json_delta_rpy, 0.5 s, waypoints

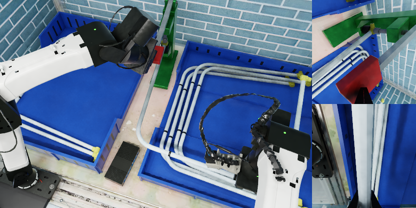R 153 -324 158, -3 0 -100, 100 -6 -3, 13. L 414 7 267, 69 -17 -70, 67 -22 71, 0. Camera -63 -160 800, 50 17 -85, 29 -96 -1

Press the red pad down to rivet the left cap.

{"right": {"position": {"x": -0.2, "y": 0.2, "z": 0.0}, "grip": 0.00}, "left": {"position": {"x": -2.8, "y": 1.0, "z": -29.6}, "rotation": {"roll": 2.4, "pitch": 7.6, "yaw": 0.0}}}
